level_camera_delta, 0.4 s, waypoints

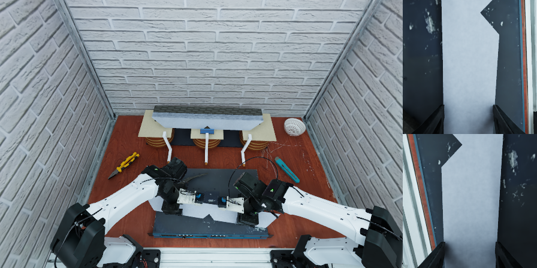R 151 797 254, -30 95 2, 14 2 99, 59. L -67 798 286, 30 95 -5, -13 -1 -99, 59. Camera 890, 1 78 63, 100 -1 0

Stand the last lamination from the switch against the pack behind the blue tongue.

R500489501502499502483 L499489497500499499484
